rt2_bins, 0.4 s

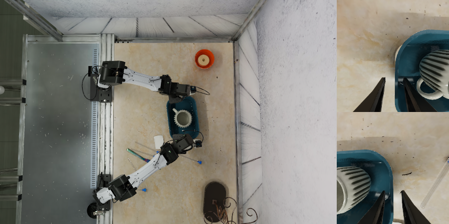R 453 -12 63, 37 17 -91, 9 -98 -15, 35. L 422 232 59, 30 -11 -95, 13 -98 16, 35. Camera 365 68 1311, 0 6 -100, 100 0 0

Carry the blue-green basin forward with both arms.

0 118 123 154 128 127 128 160 120 130 155 127 129 128 158
